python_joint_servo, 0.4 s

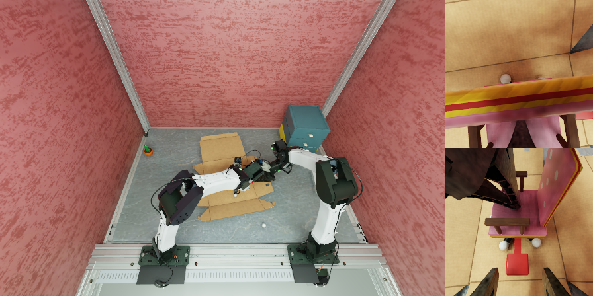R joints 13 112 74 -45 -52 -83, 331 -93 82, -11 77 -63, 99 16 2, 43. L joints -54 111 80 -41 -26 -52, 305 -1 76, 50 2 -86, 3 -100 -1, 0. Camera -130 85 869, 64 -2 -77, -1 -100 2
right.servo_j([0.233, 1.958, 1.287, -0.780, -0.901, -1.447])
right.gripper.move(0.043)
left.servo_j([-0.950, 1.946, 1.395, -0.708, -0.448, -0.912])
left.gripper.move(0.000)

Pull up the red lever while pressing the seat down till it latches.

right.servo_j([0.213, 1.969, 1.311, -0.843, -0.920, -1.491])
right.gripper.move(0.044)
left.servo_j([-0.946, 1.988, 1.356, -0.706, -0.400, -0.903])
